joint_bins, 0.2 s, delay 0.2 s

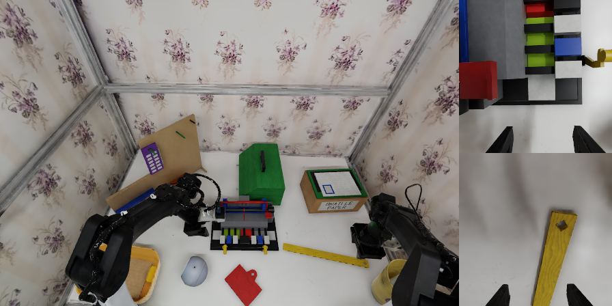R joints -23 94 61 -57 1 70, 258 -411 64, 0 1 -100, -100 3 0, 47. L joints -19 101 68 -47 24 67, 309 123 78, 2 -44 -90, -100 -2 -1, 53. Camera -55 17 851, 69 4 -72, 5 -100 -1

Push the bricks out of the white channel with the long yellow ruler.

123 127 107 147 128 134 133 128 128 128 128 128 128 150
